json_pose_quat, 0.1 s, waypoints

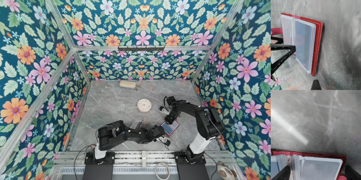R 274 -231 19, -1 0 -100, 74 -67 -1, 82. L 176 -121 39, 46 -53 -71, -55 45 -70, 0. Camera -110 62 911, 62 0 -78, 0 -100 0
{"right": {"position": [0.274, -0.231, 0.019], "rotation": [0.003, -0.915, -0.404, 0.005], "gripper": 0.082}, "left": {"position": [0.176, -0.121, 0.039], "rotation": [0.111, -0.377, 0.843, -0.367], "gripper": 0.000}}

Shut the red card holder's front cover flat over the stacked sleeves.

{"right": {"position": [0.278, -0.229, 0.023], "rotation": [0.003, -0.914, -0.406, -0.008]}, "left": {"position": [0.176, -0.122, 0.039], "rotation": [0.113, -0.376, 0.843, -0.367]}}
